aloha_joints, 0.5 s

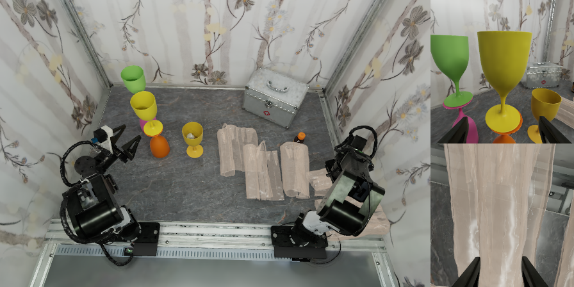R joints -33 79 46 -40 8 43, 214 -467 64, 13 -25 -96, -97 -24 -7, 42. L joints 34 73 11 81 68 -19, 286 308 237, 80 -59 11, -59 -81 2, 74. Camera -190 9 951, 53 0 -85, 2 -100 1
[0.589, 1.275, 0.189, 1.420, 1.184, -0.325, 0.79, -0.569, 1.387, 0.795, -0.699, 0.136, 0.754, 0.45]

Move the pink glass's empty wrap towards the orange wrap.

[0.589, 1.275, 0.189, 1.420, 1.184, -0.325, 0.79, -0.590, 1.376, 0.794, -0.714, 0.122, 0.736, 0.66]
